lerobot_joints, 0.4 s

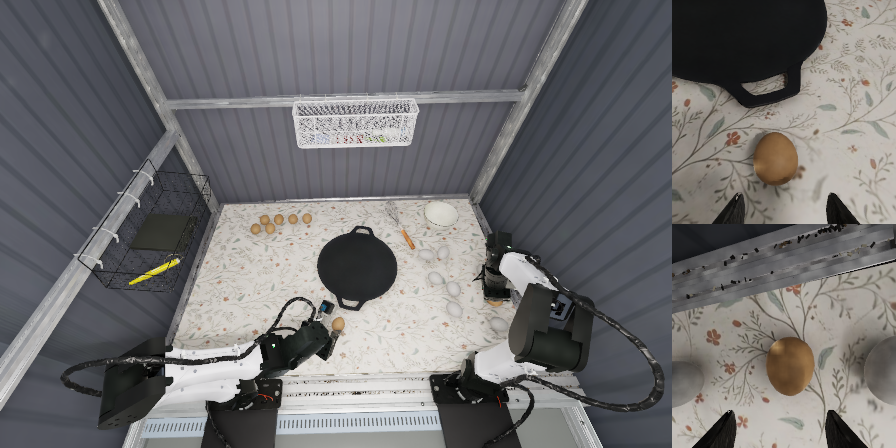R joints -19 87 54 -46 20 84, 253 -451 77, 6 -37 -93, -97 22 -15, 54. L joints -69 60 17 -1 -20 -29, 151 66 75, 56 -51 -65, -58 -80 14, 50. Camera -132 45 890, 64 0 -77, -2 -100 -2
{"right_j1.pos": -18.5, "right_j2.pos": 87.3, "right_j3.pos": 53.7, "right_j4.pos": -45.9, "right_j5.pos": 20.0, "right_j6.pos": 83.5, "right_grip.pos": 58, "left_j1.pos": -69.2, "left_j2.pos": 60.4, "left_j3.pos": 17.4, "left_j4.pos": -1.2, "left_j5.pos": -19.8, "left_j6.pos": -28.6, "left_grip.pos": 54}

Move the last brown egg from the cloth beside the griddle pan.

{"right_j1.pos": -18.8, "right_j2.pos": 87.7, "right_j3.pos": 53.9, "right_j4.pos": -45.6, "right_j5.pos": 19.9, "right_j6.pos": 83.3, "right_grip.pos": 59, "left_j1.pos": -69.2, "left_j2.pos": 61.1, "left_j3.pos": 17.5, "left_j4.pos": -1.4, "left_j5.pos": -20.1, "left_j6.pos": -28.8, "left_grip.pos": 52}
